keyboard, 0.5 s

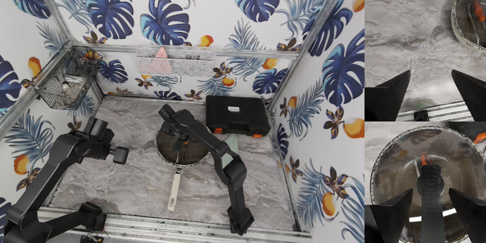R 6 731 486, 11 91 40, 95 2 -31, 60. L -288 662 347, 12 91 39, 97 -2 -24, 70. Camera 886, 0 79 62, 100 0 0

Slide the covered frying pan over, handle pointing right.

R> d64 r54 s39 i2 q6 l1 L> d120 f26 s36 k13 q2 j1
